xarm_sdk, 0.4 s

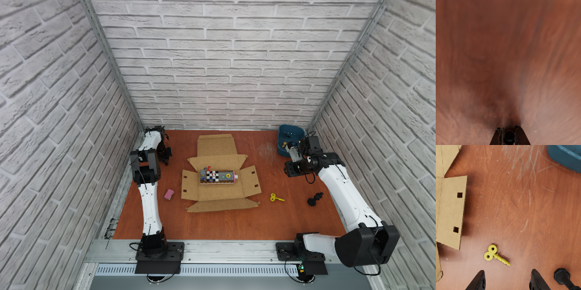R 298 -273 207, 41 8 -91, 19 -98 0, 41. L 465 367 13, -4 -1 -100, 28 -96 0, 9. Camera -124 64 901, 63 -1 -78, 0 -100 1
right.set_servo_cartesian([298.5, -272.8, 206.5, 179.9, -24.9, 10.9])
right.set_gripper_position(373)
left.set_servo_cartesian([464.9, 366.7, 13.2, 180.0, 2.6, 16.2])
left.set_gripper_position(85)

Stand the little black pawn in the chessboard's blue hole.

right.set_servo_cartesian([298.5, -272.8, 206.7, 179.9, -24.9, 10.9])
right.set_gripper_position(377)
left.set_servo_cartesian([459.5, 366.6, 13.4, 180.4, 4.0, 16.2])
left.set_gripper_position(56)
